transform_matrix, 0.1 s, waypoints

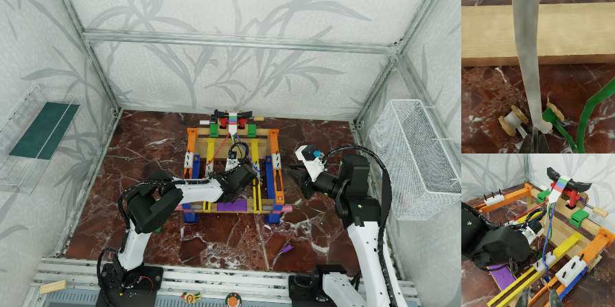R 266 -176 297, 59 72 -37, 78 -63 0, 16. L 382 1 44, 74 2 -67, 2 -100 -1, 4. Camera -155 -23 967, 57 3 -82, 6 -100 0
right matrix: 0.233 0.776 0.586 0.266 0.286 -0.631 0.721 -0.176 0.929 -0.001 -0.369 0.297; gripper: 0.016
left matrix: 0.674 0.023 0.739 0.382 0.011 -1.000 0.021 0.001 0.739 -0.006 -0.674 0.044; gripper: 0.004

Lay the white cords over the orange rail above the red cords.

right matrix: 0.235 0.776 0.585 0.265 0.285 -0.631 0.721 -0.175 0.929 -0.003 -0.370 0.296
left matrix: 0.657 0.035 0.753 0.351 0.032 -0.999 0.019 0.003 0.753 0.011 -0.658 0.084; gripper: 0.003
